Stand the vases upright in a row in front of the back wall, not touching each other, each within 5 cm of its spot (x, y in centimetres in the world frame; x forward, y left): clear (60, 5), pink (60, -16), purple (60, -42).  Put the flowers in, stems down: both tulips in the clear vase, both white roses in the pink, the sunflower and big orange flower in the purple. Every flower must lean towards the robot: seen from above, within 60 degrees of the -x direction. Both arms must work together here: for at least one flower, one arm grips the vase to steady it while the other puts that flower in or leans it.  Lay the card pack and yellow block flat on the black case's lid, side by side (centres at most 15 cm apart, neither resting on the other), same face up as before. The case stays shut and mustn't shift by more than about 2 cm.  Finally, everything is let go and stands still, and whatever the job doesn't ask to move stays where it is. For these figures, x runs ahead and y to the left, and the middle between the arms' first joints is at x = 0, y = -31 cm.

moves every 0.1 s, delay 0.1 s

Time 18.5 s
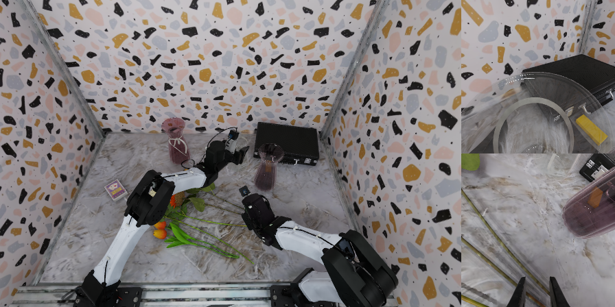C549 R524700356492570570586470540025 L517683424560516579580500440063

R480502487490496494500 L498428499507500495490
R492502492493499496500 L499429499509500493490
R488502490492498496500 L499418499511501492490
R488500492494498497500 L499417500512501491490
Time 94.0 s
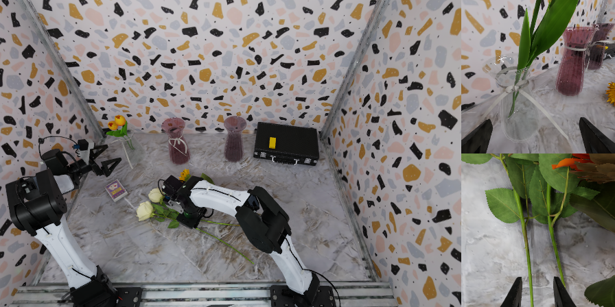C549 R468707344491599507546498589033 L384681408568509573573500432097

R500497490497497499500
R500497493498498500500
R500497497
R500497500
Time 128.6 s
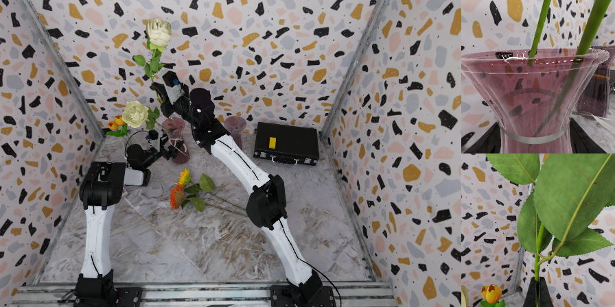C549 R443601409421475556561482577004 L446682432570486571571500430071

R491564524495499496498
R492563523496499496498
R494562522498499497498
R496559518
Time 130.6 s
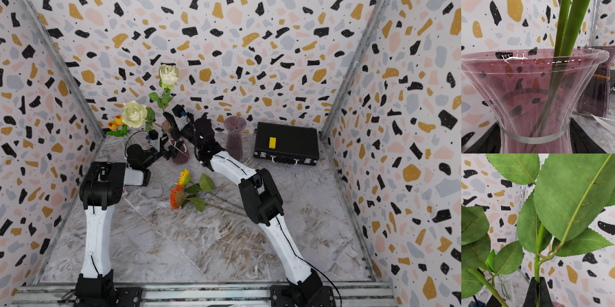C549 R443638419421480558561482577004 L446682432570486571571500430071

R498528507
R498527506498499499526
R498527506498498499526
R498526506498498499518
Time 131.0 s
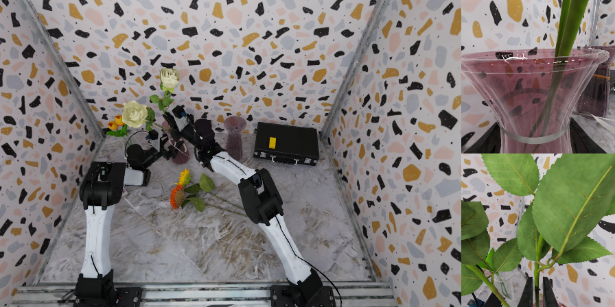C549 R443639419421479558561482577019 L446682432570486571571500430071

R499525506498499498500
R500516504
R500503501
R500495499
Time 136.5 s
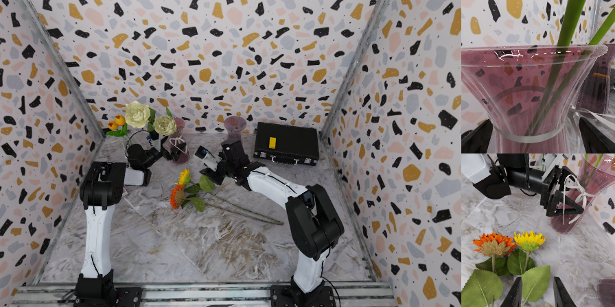C549 R479674381430558542539482590033 L447682432570487571571500430097

R524541465483497473500 L479499478
R518532473487497480500 L480500479
R517530475487498481500 L475496477
R518530476487498481500 L475493474
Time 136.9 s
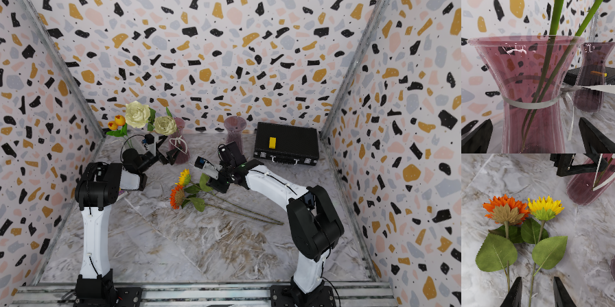C549 R484682373443576532533485593033 L442684427569488572572499431097

R516529477488498482500 L477495471
R517536475486497479500 L477496473497498501500
R520543473483497476500 L478497475493493501500
R519549474482497474500 L479499476488489501500
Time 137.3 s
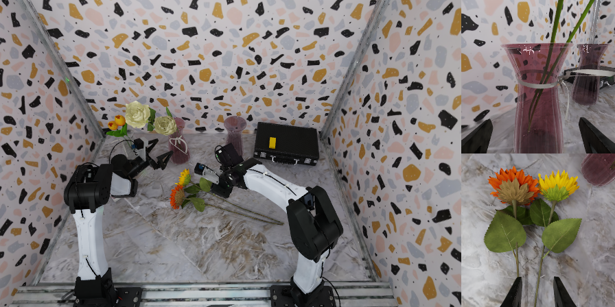C549 R487686368454585526529487595033 L433683419567488573574498432097

R520553474480497472500 L478502481484485500500
R518551477482498474500 L474510485481481501500
R516546481484498477500 L472518486478479501500
R514534485488499484500 L470524486476478501500
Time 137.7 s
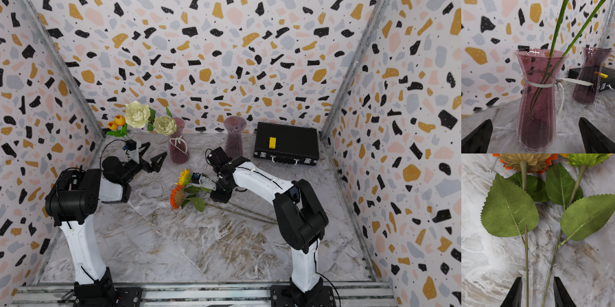C549 R490696364471595514524493597033 L428678411557496582581490443097

R512525487490499488500 L469527486475478501500
R510518489492500491500 L468529485475478501500
R508516490493500493500 L468530483474479501500
R507517490493500494500 L468532480474479501500
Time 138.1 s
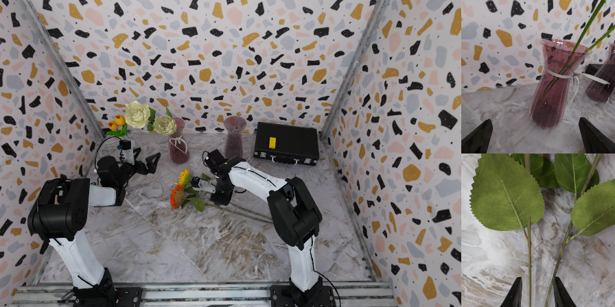C549 R491699363478597511524495597033 L421679407540512591591482462097

R507518490492500494500 L467533478473478500500
R506516491493500494500 L467534476473478500500
R504511493495500496500 L467535475472478499500
R502503496 L467536472472478499500
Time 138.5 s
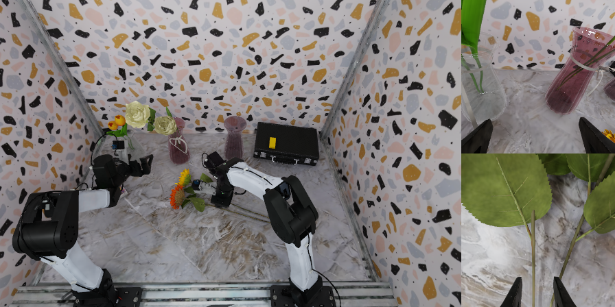C549 R493703361482598505524499597033 L413681403522529593596478485097

L467536471472478499500
R500498501 L467534470473478499500
R499498501 L466529471474478499500
R499498501 L466524473475478500500
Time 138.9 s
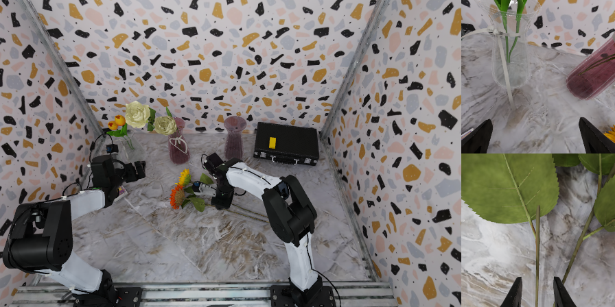C549 R493704360484599504523500597033 L404687395504549587597476509097

R499498501 L467521473476478500500
R499498501 L469522472476478500500
R499498501 L470524470475478500500
L472524471475478500500
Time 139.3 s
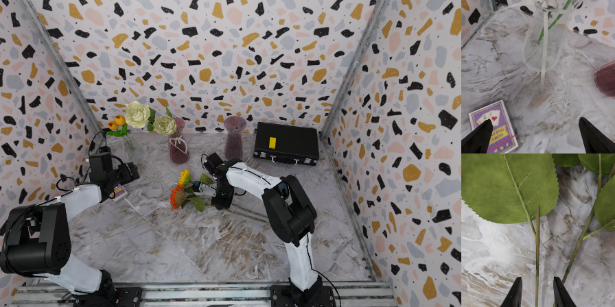C549 R493704360484599504523500597033 L396691390488565575593480532097

R499498501 L474525473476479500500
L480526477480484500500
L484530478479485500500
L486530479480486500500
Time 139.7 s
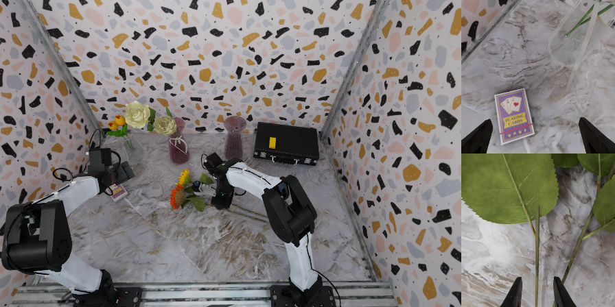C549 R493704360484599504523500597033 L390693386476575562585486550097

L488525484482487500500
L490522485484489500500
L492521486486491500500
L493522487487492500500
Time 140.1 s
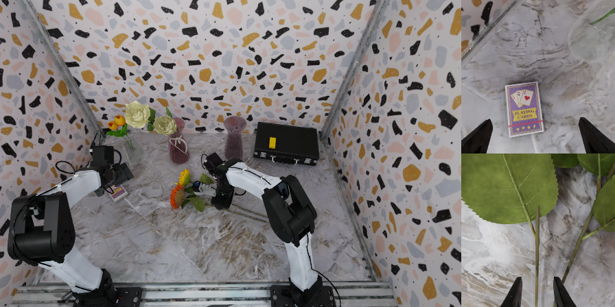C549 R493704360484599504523500597033 L387696384471581550579491560097

L494522489487493501500
L495522490488493501500
L496518490489495501500
L496515489491496501500
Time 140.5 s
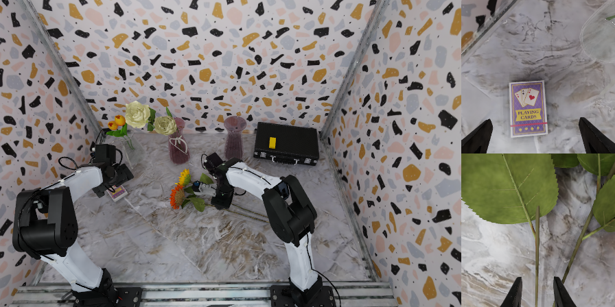C549 R493704360484599504523500597033 L386699384468584544576494565097

L496512490492497501500
L497512491493498501500
L498512491493499501500
L498512492493499501500
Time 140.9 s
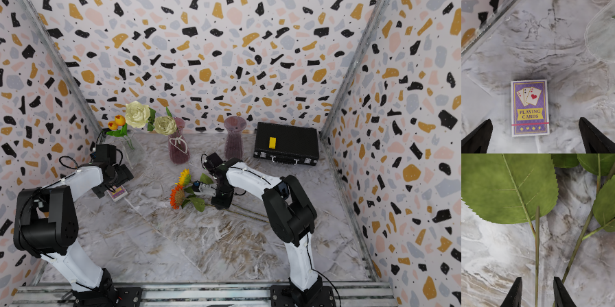C549 R493704360484599504523500597033 L386700383468585542575495566097

L498510492493499501500
L498507494495499501500
L499503497
hold
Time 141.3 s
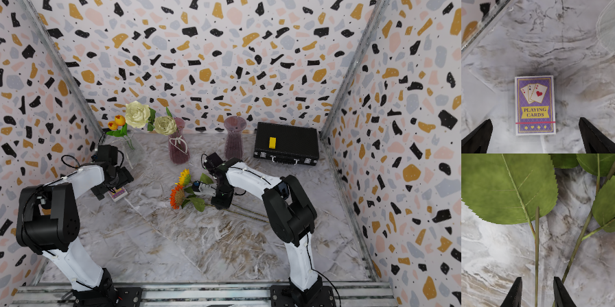C549 R493704360483599504523500597033 L385703381467587537574500567097

hold
hold
hold
R500509500
R499519499
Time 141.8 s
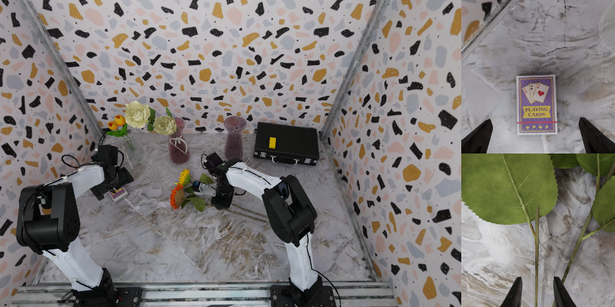C549 R493704361483599504523500597033 L385703381466587536574501568097

R500526498
R502533495
R503535495497499498500
R502537495497499498500
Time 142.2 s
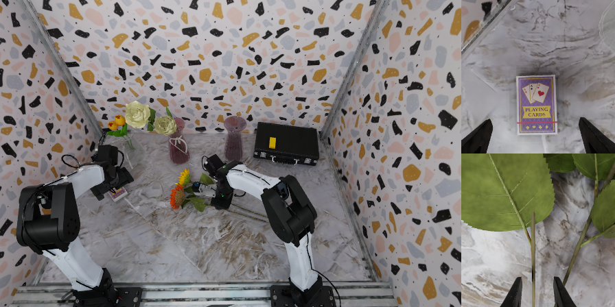C549 R492706362481598507524497597033 L385703381466587536574501568097

R503534494496499497500
R505530492495499497500
R505524492495499497500
R505521492496499497500
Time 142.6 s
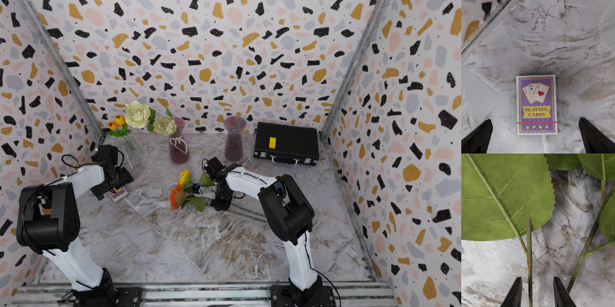C549 R491710363480598508524497597033 L385703381466587536574501568097

R506522490495499496467
R506522490495499496467
R506519491495499496487
R505517491496499497500
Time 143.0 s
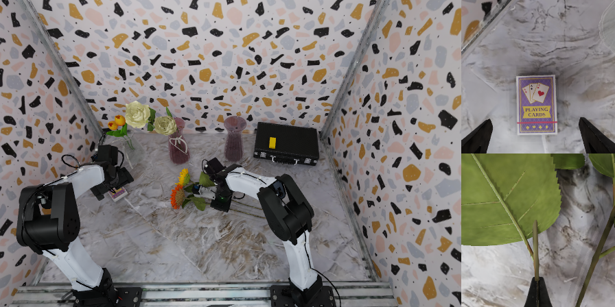C549 R491711363480598508524497597001 L385703381466587536574501568097

R505517491496500497500
R505517492496500497500
R503509480495499497500
R500500468495499497500
R499488463495500497500
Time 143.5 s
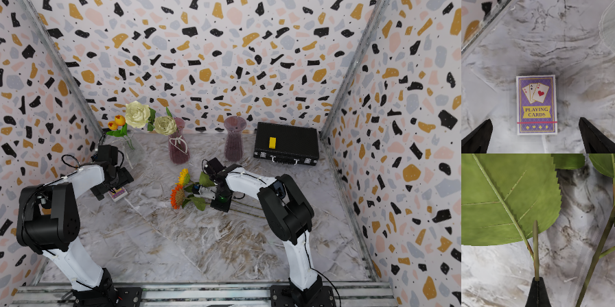C549 R491711362480598508524497597000 L385703381466587536574501568097

R499476462495500497500
R502463474496501497500
R504453485
R504446495502503502500
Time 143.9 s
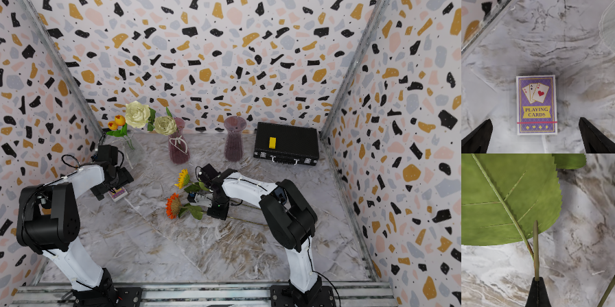C549 R490706352483599503521501598000 L385703381466587536574501568097

R504444500506505505500
R513445509510508509500
R519446519514510513500
R528449532517512515500
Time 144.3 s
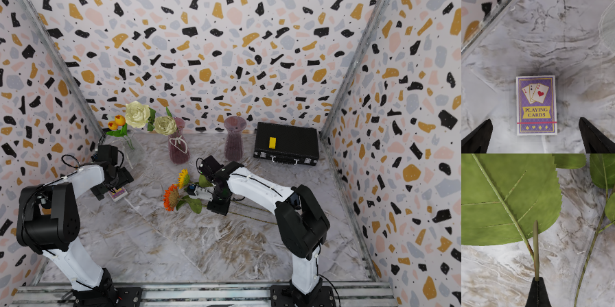C549 R490692352478597509525497597000 L385703381466587536574500568097

R534454543518514517500
R532455550519513519500
R529455552520510520500
R524451551521508520500
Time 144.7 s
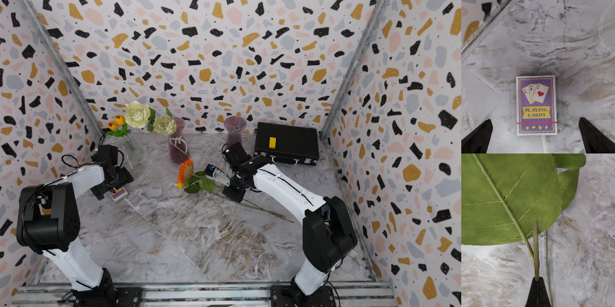C549 R502680364467590528542487590000 L385703381466587536574500568097

R520447550523507521500
R515442546524506521500
R513438543525505521500
R508432538526505521500
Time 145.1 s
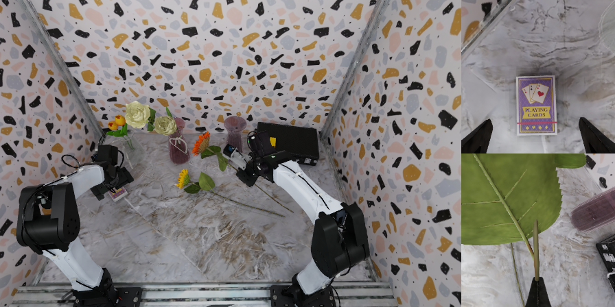C549 R511669378457577547554481582000 L385703381466587536574500568097

R506428535527505521500
R502422529528506521500
R500418525528506521500
R498413521528506521500
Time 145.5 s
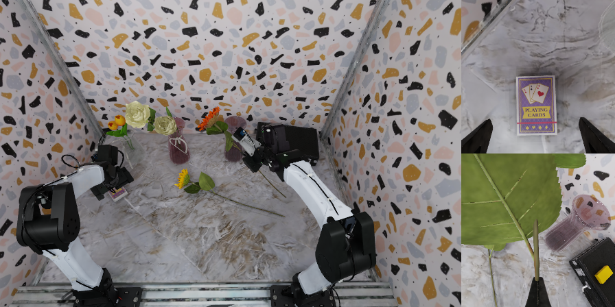C549 R514653387449558564563474574000 L385703381466587536574500568097

R498409518529507520500
R500427513523506516500
R499420512524506516500
R499412511526508516500
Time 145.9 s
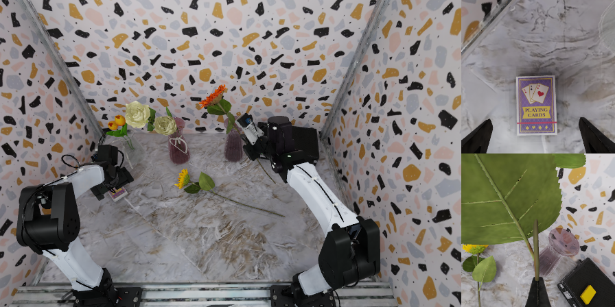C549 R512638392445538574570472566000 L385703381466587536574500568097

R501421509523507514500
R499412510526508515500
R498407510527508517500
R499420507523507514500
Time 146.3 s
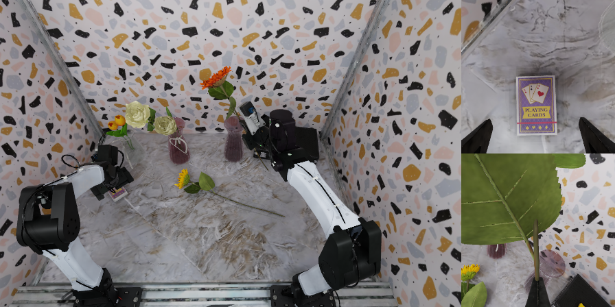C549 R511623395445521581576470558000 L385703381466587536574500568097

R498417514524508516500
R497421521523510517500
R491424536523511521500
R488426544523512523500
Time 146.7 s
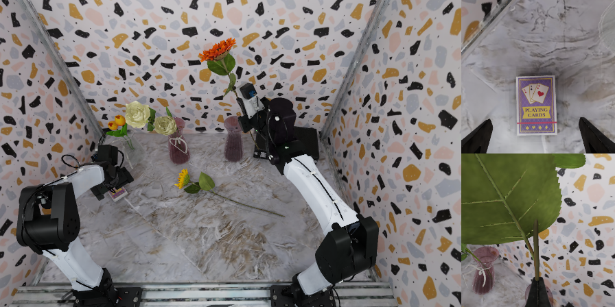C549 R507604400448499585582470549000 L385703381466587536574500568097

R493442538518510520500
R500457526513509517500
R506466513510507513500
R506466507510506511500
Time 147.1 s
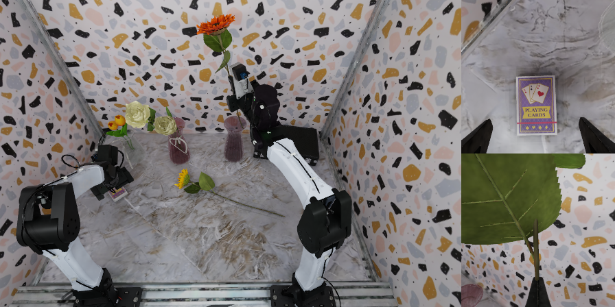C549 R502596414455483588588476541000 L385703381466587536574500568097

R505468505509504510500
R503473505508504509500
R503478506507504508500
R502479506507504507500
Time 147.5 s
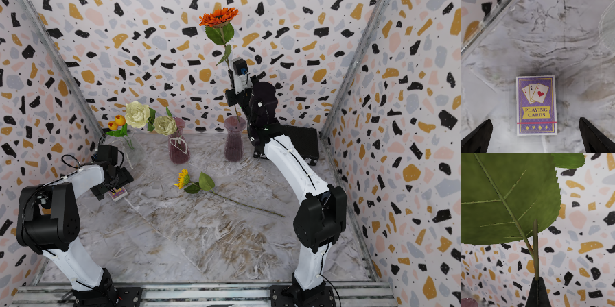C549 R502592416458478588590480538000 L385703381466587536574500568097

R503479505507503507500
R504478502507503507500
R505477499506503506500
R506477497506503506500
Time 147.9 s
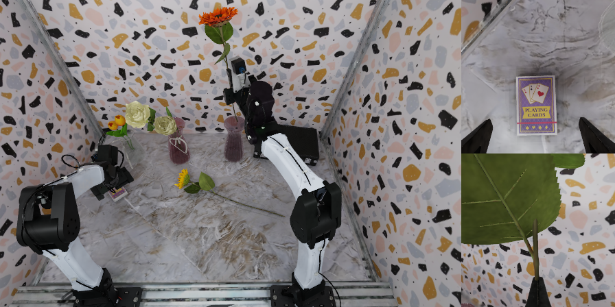C549 R501593419459477588591481538000 L385703381466587536574500568097

R506478497506503505500
R506480497506503505500
R506481497506503505500
R505482497505502504500
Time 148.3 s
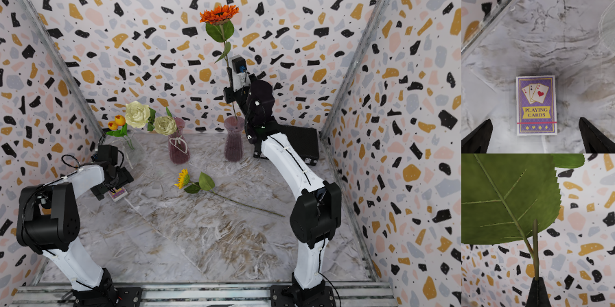C549 R501591419460475588591482536000 L385703381466587536574500568097

R503487498504501503500
R502493499
hold
R500504502
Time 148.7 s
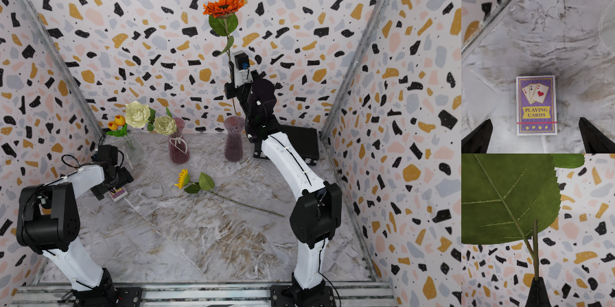C549 R502586418462470587592483534000 L385703381466587536574500568097

R499505502
R499505502
R499504501
R500503501
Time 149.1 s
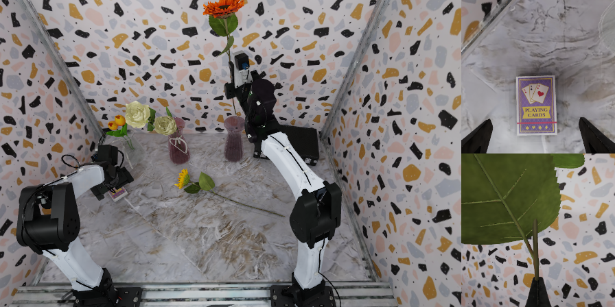C549 R502587418462470587592483534000 L385703381466587536574500568097

R500502501
R500502501
R500502500
R500502500
R500502501
R500502501
R500503501
R500502500
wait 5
R501516503
R501530505
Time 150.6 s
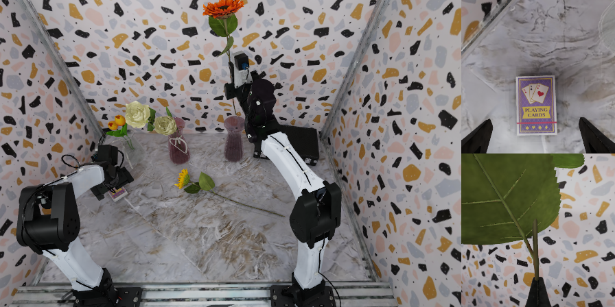C549 R502587418462471588592483534000 L385703381466587536574500568097

R501527504
R502523501503500501500
R503516499507500503500
R504516500507500503500
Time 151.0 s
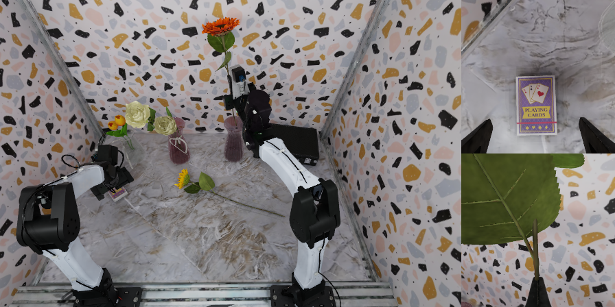C549 R501601420462476589592483535000 L385703381466587536574500568097

R504521502506500502500
R505523503506500503500
R505523503506500502500
R505529505505500502500
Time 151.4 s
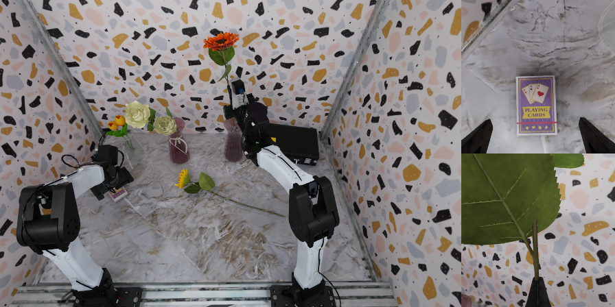C549 R501611421462475589592483535000 L385703381466587536574500568097

R505530506505500502500
R506525504506500502500
R506527504505500502500
R506528504506500502500
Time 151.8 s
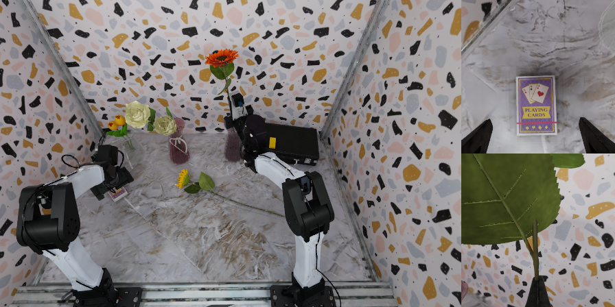C549 R502624423462476589592483535000 L385703381466587536574500568097

R505523503506500503500
R505526504505500502500
R505523503505499502500
R506515501505499502500
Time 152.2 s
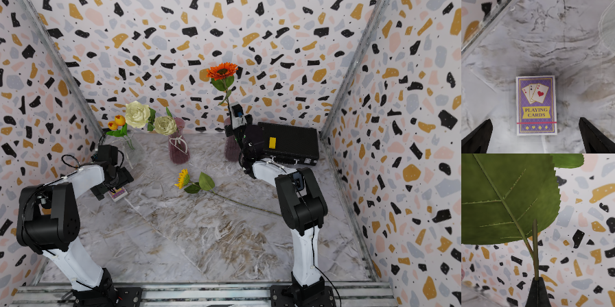C549 R502636425462475589592483535000 L385703381466587536574500568097

R506513501505500502500
R505511500505500503500
R504510501505500503500
R504507500503500502500
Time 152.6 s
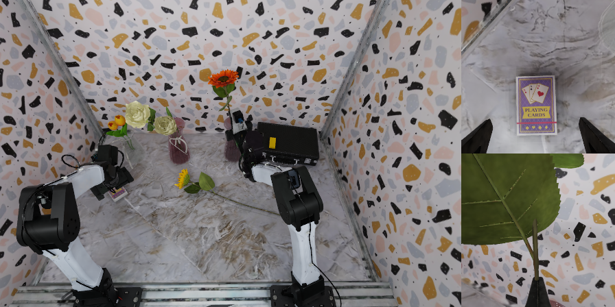C549 R503642426462473589592483535000 L385703381466587536574500568097

R504506500503500502500
R505504499503500502500
R505505500503500502500
R505510501
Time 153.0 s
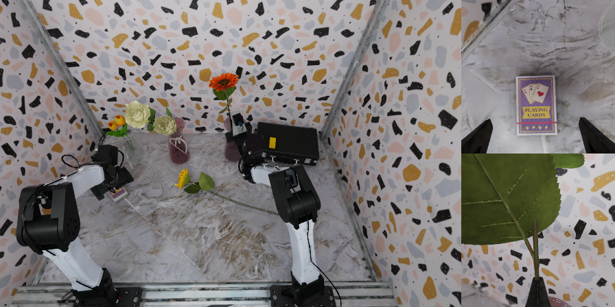C549 R503644426462472588592483534000 L385703381466587536574500568097

R505511502
R505510501
R505507500
R504503500
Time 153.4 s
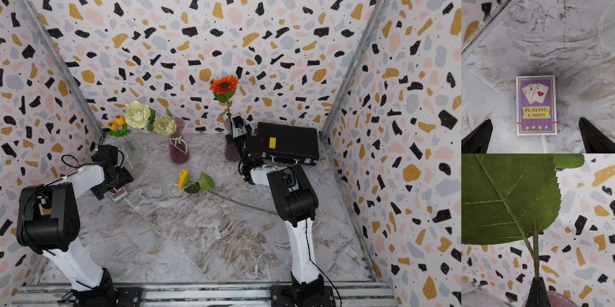C549 R503647427462472588592483534000 L385703381466587536574500568097

R504500499
R504500500502500501528
R504500500502500501528
R504500500502500501519
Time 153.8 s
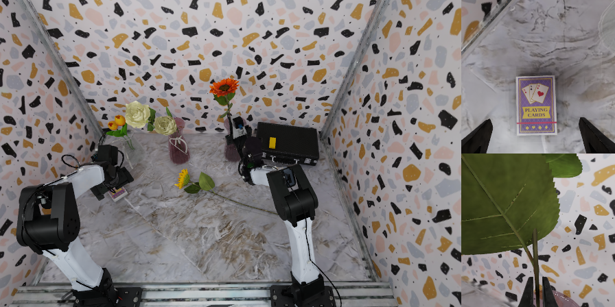C549 R503647427462471588592483534019 L385703381466587536574500568097

R503502500
R503504501
R502504501
R500503500
